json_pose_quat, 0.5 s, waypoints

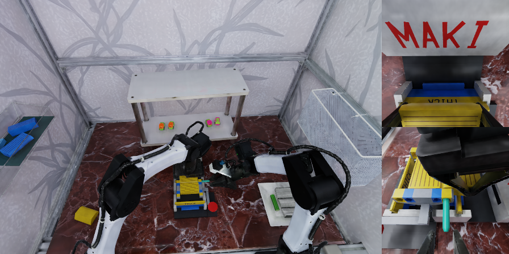R 291 -92 67, -2 84 -55, 100 0 -3, 19. L 324 9 78, 17 0 -99, 1 -100 1, 76. Camera -116 22 828, 70 -4 -72, -6 -100 0
{"right": {"position": [0.291, -0.092, 0.067], "rotation": [0.345, -0.627, -0.617, -0.328], "gripper": 0.019}, "left": {"position": [0.324, 0.009, 0.078], "rotation": [0.002, 0.997, 0.005, 0.083], "gripper": 0.076}}

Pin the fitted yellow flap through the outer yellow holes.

{"right": {"position": [0.295, -0.091, 0.071], "rotation": [0.343, -0.623, -0.620, -0.332], "gripper": 0.020}, "left": {"gripper": 0.065}}
